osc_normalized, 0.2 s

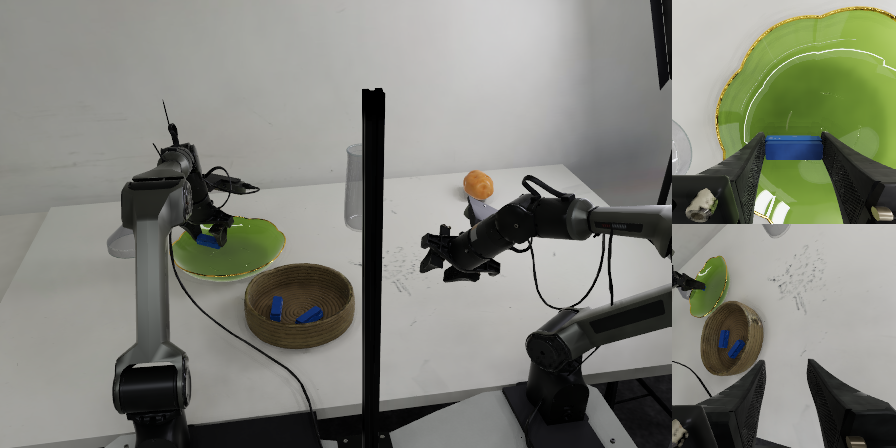R 197 -166 138, 56 37 -74, -5 -88 -48, 42. L 529 243 50, 26 -13 -96, -52 -85 -2, 55. Camera -665 126 747, 86 -12 -50, -15 -99 -2

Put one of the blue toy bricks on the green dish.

[0.000, 0.000, 0.000, 0.000, 0.000, 0.000, 0.17, 0.001, 0.005, -0.057, 0.001, 0.006, 0.002, 0.14]
